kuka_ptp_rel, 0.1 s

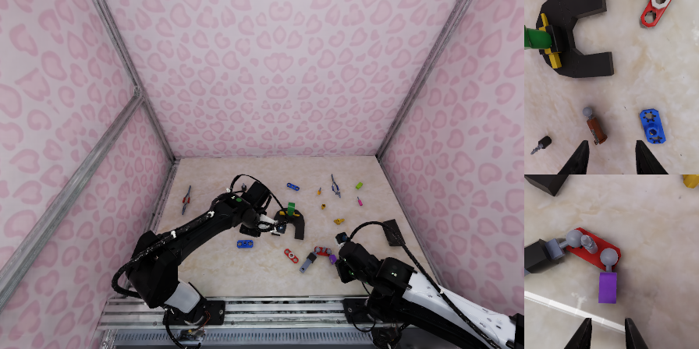R joints 49 35 21 -49 15 27, 141 -212 58, 48 16 -86, 31 -95 0, 28. L joints -40 86 67 -51 1 70, 257 85 132, 25 -23 -94, -90 30 -31, 41. Camera -133 67 872, 66 0 -75, -1 -100 -1

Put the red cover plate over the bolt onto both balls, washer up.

R: GRIP(27.3)
L: PTP_REL {A1 -0.84, A2 1.97, A3 1.03, A4 -0.50, A5 1.19, A6 0.94}
L: GRIP(41.7)
